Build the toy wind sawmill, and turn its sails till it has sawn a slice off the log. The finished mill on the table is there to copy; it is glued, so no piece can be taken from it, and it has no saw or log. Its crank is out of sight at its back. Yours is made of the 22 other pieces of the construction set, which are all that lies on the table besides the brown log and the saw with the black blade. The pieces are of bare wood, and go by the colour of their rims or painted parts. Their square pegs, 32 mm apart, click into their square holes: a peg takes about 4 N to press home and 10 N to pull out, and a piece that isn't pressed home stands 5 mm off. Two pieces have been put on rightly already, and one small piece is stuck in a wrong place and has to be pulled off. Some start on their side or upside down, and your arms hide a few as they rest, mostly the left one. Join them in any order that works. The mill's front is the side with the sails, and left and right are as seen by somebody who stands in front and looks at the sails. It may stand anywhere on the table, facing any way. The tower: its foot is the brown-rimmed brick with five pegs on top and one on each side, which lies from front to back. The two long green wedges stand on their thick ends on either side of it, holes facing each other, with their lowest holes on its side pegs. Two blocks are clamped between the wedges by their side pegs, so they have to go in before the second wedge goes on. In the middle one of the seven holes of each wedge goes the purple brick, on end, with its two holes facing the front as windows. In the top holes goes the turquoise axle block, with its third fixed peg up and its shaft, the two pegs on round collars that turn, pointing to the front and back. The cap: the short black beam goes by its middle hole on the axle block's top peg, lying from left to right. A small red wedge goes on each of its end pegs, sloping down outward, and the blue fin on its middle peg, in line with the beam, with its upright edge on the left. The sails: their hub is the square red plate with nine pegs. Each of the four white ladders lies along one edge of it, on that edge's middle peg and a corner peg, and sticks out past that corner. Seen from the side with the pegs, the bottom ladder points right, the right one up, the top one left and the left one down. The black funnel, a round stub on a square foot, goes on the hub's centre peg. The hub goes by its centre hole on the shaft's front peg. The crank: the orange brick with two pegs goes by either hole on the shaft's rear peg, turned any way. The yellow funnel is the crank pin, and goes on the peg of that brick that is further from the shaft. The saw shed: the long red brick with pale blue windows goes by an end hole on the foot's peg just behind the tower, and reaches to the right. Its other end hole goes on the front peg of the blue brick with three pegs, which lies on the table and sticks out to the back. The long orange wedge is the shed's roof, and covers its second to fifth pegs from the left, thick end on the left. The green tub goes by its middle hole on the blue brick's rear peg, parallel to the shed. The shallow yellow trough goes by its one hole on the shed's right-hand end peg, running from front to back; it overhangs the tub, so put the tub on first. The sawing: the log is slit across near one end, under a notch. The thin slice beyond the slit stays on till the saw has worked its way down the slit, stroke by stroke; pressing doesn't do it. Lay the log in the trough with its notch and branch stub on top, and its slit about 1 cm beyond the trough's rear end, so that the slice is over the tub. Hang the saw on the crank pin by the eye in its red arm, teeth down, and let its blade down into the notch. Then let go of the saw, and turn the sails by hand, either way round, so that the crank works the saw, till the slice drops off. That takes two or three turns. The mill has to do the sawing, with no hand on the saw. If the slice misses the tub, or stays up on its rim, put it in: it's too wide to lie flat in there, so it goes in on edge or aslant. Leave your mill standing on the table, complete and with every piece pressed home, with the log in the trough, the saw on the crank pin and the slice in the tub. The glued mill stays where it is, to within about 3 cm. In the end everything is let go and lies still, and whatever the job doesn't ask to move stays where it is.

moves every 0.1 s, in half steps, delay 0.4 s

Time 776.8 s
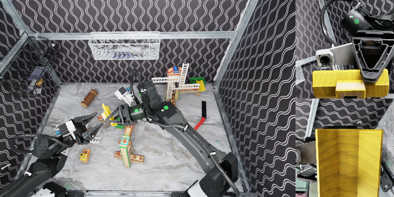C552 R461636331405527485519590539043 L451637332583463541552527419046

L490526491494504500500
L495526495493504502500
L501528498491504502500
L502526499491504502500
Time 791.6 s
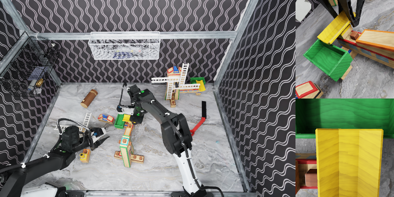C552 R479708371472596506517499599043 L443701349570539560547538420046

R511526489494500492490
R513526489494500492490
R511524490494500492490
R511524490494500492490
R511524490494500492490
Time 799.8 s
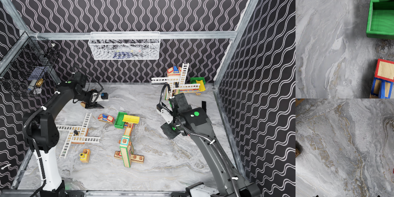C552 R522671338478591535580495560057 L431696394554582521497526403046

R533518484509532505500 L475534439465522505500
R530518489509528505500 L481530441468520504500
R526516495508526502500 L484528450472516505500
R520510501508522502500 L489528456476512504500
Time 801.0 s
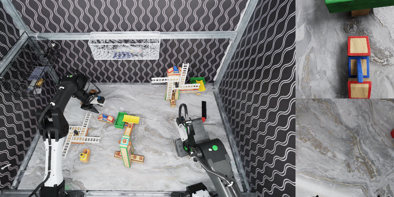C552 R533675324484587547595500532057 L425705390550586492475506403046

R508504515505508497500 L502500476489502501500
R508504515505508497500 L500500475489502501500
R507502512505506497500 L500500475489502501500
R504500507 L500500477489500501500
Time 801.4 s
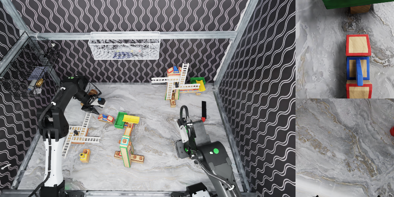C552 R534676323484586548596501530057 L425708390550586492475506403046

R503500505 L500500484493500502500
L501498490
L499496496
L499494502
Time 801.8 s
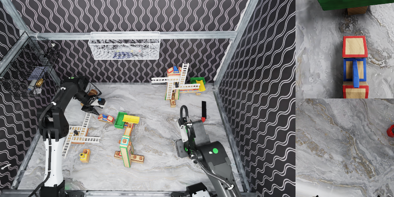C552 R535676324486586549596500527057 L425708389550586491475504403046

L499492504
L499492504
L499492504
L499492504
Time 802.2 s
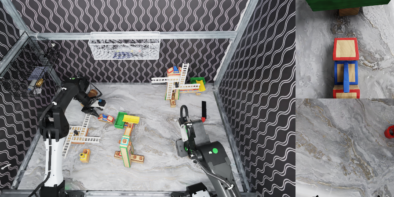C552 R535676325488585551597499526057 L425709386549586487474500403046

L499494504
L499496502
hold
hold
hold
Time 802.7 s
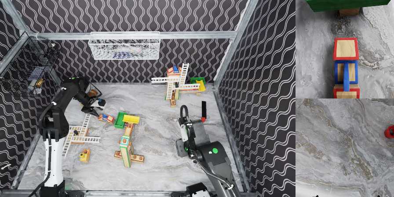C552 R535676325488585551597499526057 L425708386549586487474501403046

L501506502
L506512502
L508518502
L512520503
L513520506504500499500
L515520506
L515520504
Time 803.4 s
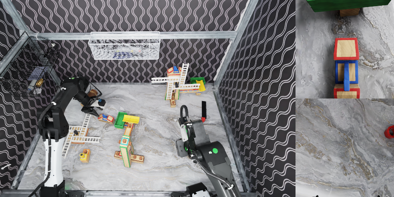C552 R535676325488585551597499526057 L425708386549586488474501403046

L515520506
L515520504
L515520504
L515520504
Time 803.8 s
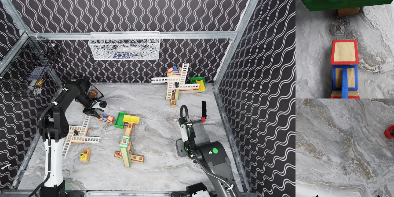C552 R535676325488585551597499526057 L426711386549586487474500403046

L515520504
L518522503
L518522503
L520524501501500498500
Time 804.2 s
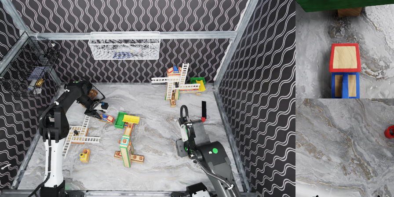C552 R535676325488585551597499526057 L428714385549586488474501403046

L518524503
L515518504
L513522499
L513524499
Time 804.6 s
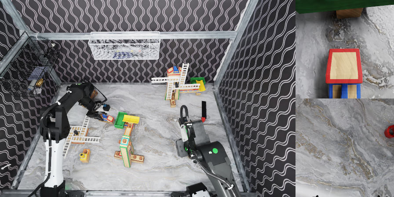C552 R535676325488585551597499526057 L430718384549586488474501403046

L515526498
L515522500
L515520500
L512518501
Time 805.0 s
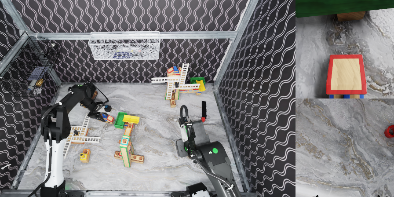C552 R535676325488585550597499526057 L431720384549586488474501403046

L510512503
L508508502
L508508500
L508508500
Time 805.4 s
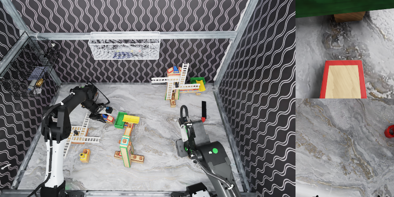C552 R535676325488585550597499526057 L433722384549586488474501403046

L508506500
L506506500
L504506499
L502504499
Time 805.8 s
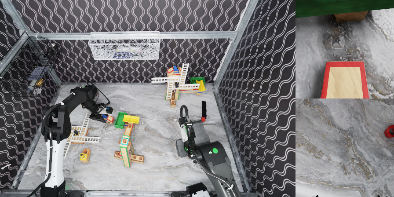C552 R535676325488585550597499526057 L433723384549586488475501403046

L502504499
hold
hold
hold
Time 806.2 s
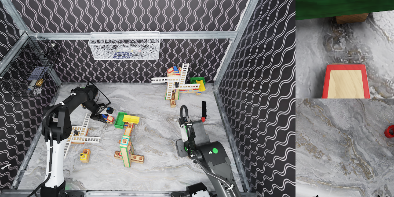C552 R535676325488585550597499526057 L433723384549586488474502403046

hold
L500502500498500499460
L500504500498500499460
L498504499498500499470
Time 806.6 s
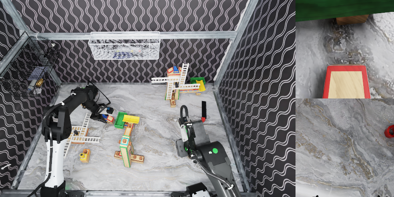C552 R535676325488585550597499526057 L434723384549586488474502403046

L498502499498500499470
L500502500498500499470
hold
hold
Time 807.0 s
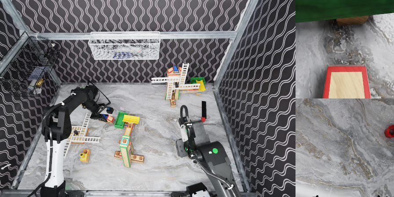C552 R535676325488585550597499526057 L434723384550586488474502403031

hold
hold
hold
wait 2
R487500503504496507500 L500486500
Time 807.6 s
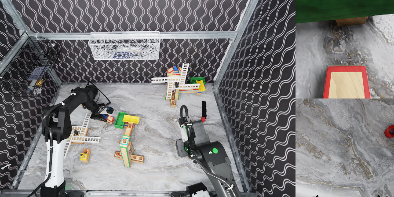C552 R535676325488585550597499526057 L434723384550586488474501403031

R472500505507492512500 L500468500
R455498507511486520500 L502440499506500502490
R441490513516482527500 L505418497510498503490
R444486514516484527500 L503416495510498503490
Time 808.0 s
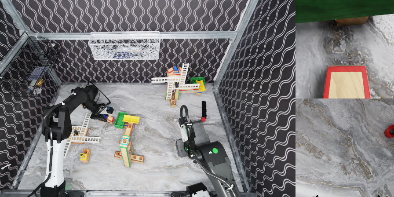C552 R535677325488586550597499526057 L434723384550586488474501403031

R441484513515484529500 L509390496518496503490
R437480512515482529500 L511372497526494503490
R435480510515480531500 L512370495531492502490
R438478508515480531500 L509374488530490504490
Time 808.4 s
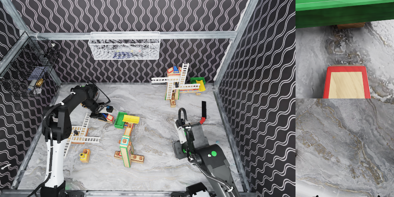C552 R530678324479583551595504532057 L434720384550586487475500403031

R438476506515480531500 L506388485530490504490
R435474501516480531500 L506396485530488504490
R449474503514484526500 L500424492524490504490
R452474502512484526500 L501420490526490503490
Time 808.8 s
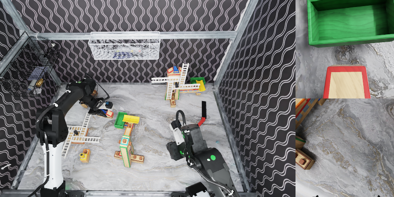C552 R523677324465577553590513541057 L436705383551586495477509403031

R452472502512484526500 L501414488530488504490
R445472496513480528500 L501404480532486502490
R453474496512482524500 L501412488531490502490
R454470494512482524500 L499408487533488499490
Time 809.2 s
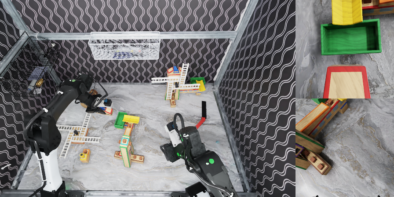C552 R516676323452570552584521550057 L438692379551586505480517404031

R455468492512480526500 L498412483533486499490
R448468486513478528500 L498410475533484499490
R459470489510482523500 L500418484532488498490
R458468487510482523500 L499414481532486496490
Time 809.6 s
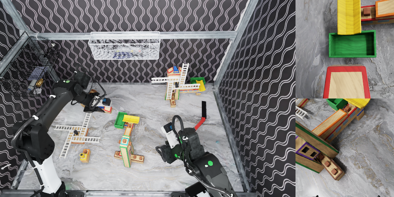C552 R511675321442564550578527557057 L439681375551585515484526405031

R458466487512480524500 L498418477530482496490
R456468480512476526500 L499414467531480494490
R465470484511482522500 L498424477528482495490
R467468485509482521500 L501420473527478491490
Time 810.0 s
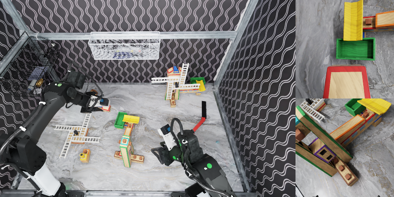C552 R506674319432557546570531564057 L440670370552582525488536407031

R467468483509482521500 L502424469524472488490
R466470481509480521500 L505424458520468487490
R468472479509480521500 L510420453513460481490
R468470479509480521500 L514420456508452477490
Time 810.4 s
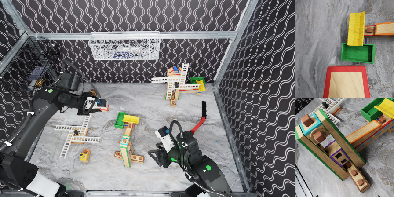C552 R502672316424550542562535571057 L441661363553578534494543410031

R477470486510486517500 L517444467496448478490
R482472491508490515500 L518466478487446480490
R488476497508494510500 L518482488479444484490
R490480497506496508500 L520484495477442486490
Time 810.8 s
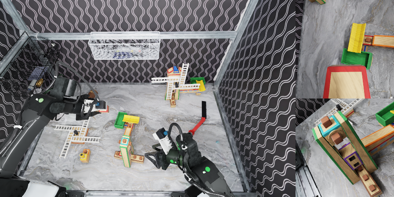C552 R499671313419545537555537575057 L444654355553574541504545411031

R492482498504496507500 L524490502478442490490
R492482498504496507500 L525500507475442493490
R494484500502498507500 L525510507476442498490
R496490501 L528510505477442500490
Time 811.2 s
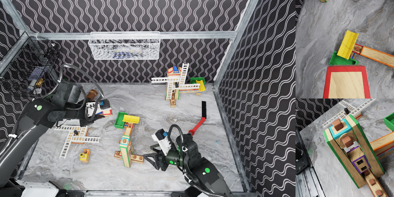C552 R497670312415541534549538578057 L449650347551575543524535410031

R498494499 L529510501481440501490
L530510498484438504490
L526510495488436505490
L527508493490434506490
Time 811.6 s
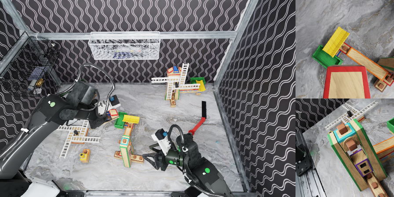C552 R496669311414538533548538579057 L457652345543582539544519412031

L524504488497432505490
L524500486501432504490
L520492479508430502490
L516484477512428501490
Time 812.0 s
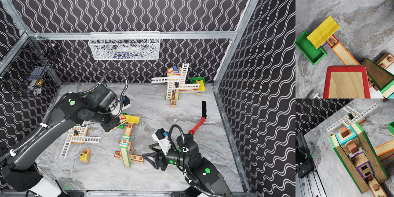C552 R496667311413537533547538580057 L466658341529590533564507424031

L505468474520430495490
L496456478523436490490
L484458490523448490490
L482456497526454486490
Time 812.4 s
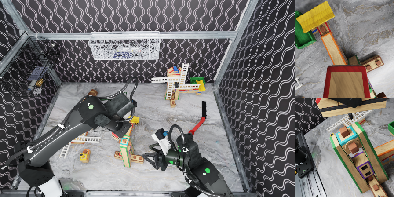C552 R496667311413537533547538580057 L474661334516593532582506442031

L483458502526458486490
L485456500526464486490
L484466506524474488490
L481472516522480489490
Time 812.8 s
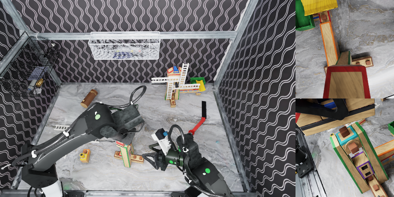C552 R496667311413537533547538580057 L476659327509592538593506463031

L480480520521484491490
L484482521521488491490
L490482522521490491490
L492480521522492489490
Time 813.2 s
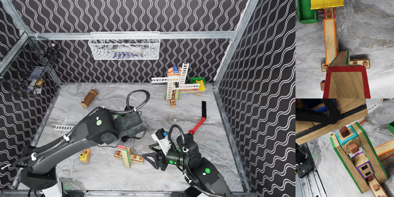C552 R496668311413537533547538580057 L477658324506591541597505475031

L494474521522494489490
L492470521522494489490
L492464521522494489490
L490464520521494491490
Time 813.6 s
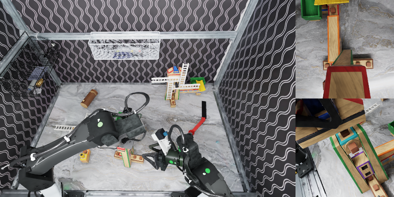C552 R496668311413537533547538580057 L476661324504591541598506479031

L489466520521494491490
L489466520521494491490
L491470518519494493490
L494478515516496496490
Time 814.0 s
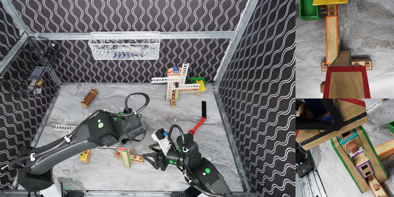C552 R496668311413537533547538580057 L476662324505591542598505479031

L499492510510498501490
L500502506
L501504502
L501506502
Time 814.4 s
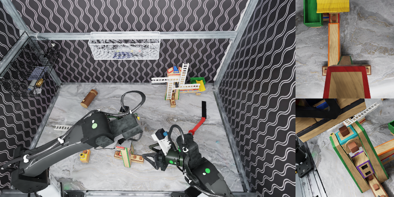C552 R496668311413537533547538580057 L475658326508588547598502481031

L500506500
L502506499
L502506499
L502506501
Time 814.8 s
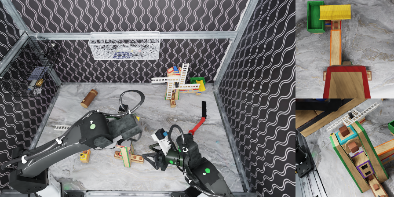C552 R496668311413537533547538580057 L475657327507586551598502482031

L502506501
L502506501
L502506499
L501504498
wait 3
L498506501499500498490
L499510504
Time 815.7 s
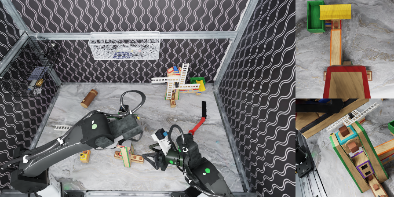C552 R496668311413537533547538580057 L475657327507586551598503482031

L497514503499498496490
L499508504500498492490
L497502505501498490490
L497494505503498488490
L497486503503498488490
L498484501503500488490
L498484501503500488490
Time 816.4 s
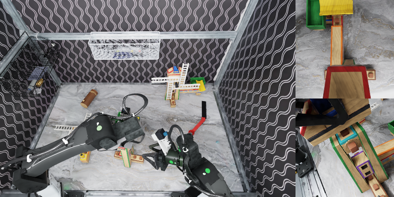C552 R496668311413537533547538580057 L475662327504587549598506482031

L496484501503500490490
L496480501503500490490
L496480501503500490490
L496480501503500490490
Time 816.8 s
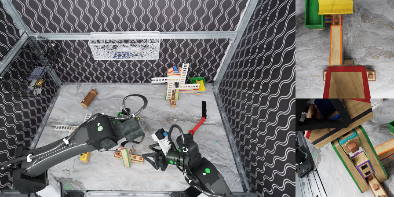C552 R496668311413537533547538580057 L475664327504587549598505482031

L496482501502500492490
L498488501
hold
hold
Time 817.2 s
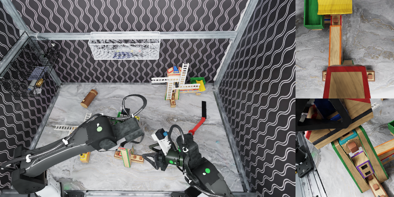C552 R496668311413537533547538580057 L475663327506587550598504482031

hold
hold
hold
hold
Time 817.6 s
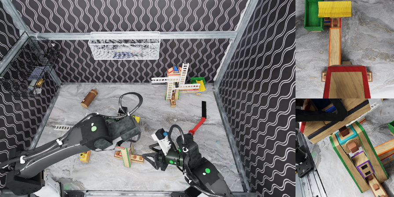C552 R496668311413537533547538580057 L474661327509586550598501482031

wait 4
L500504500
L500504500
L500506500
L500506500
L500508500
L498510499
L498510499
L498510499
L498508499
L498510499
L497510497
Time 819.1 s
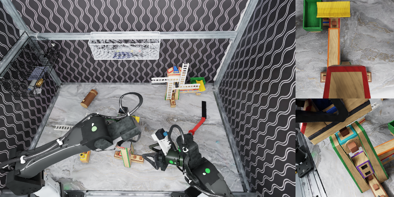C552 R496668311413537533547538580057 L474661327509586550598500482031

L496508499
L496506499
L496504499
L497504497
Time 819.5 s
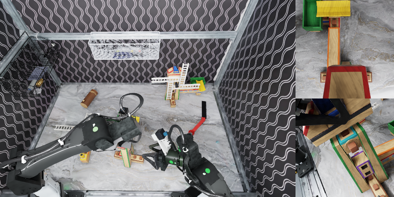C552 R496668311413537533547538580057 L475663327508586550598501482031

L497504497
L497502497
L497504497
L496506499
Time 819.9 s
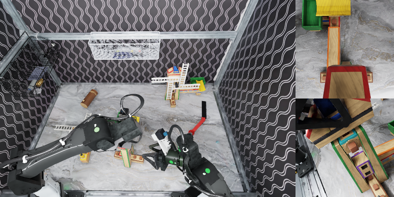C552 R496668311413537533547538580057 L475664327508586550598501482031

L496508499
L496510499
L496512499
L496514499
L496516499
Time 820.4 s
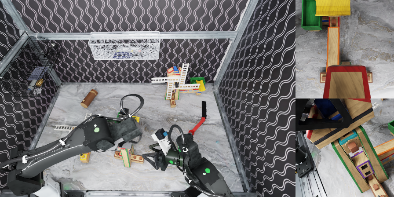C552 R496668311413537533547538580057 L475664327508586550598501482031

L496516499
L496518499
L496516499
L496518499
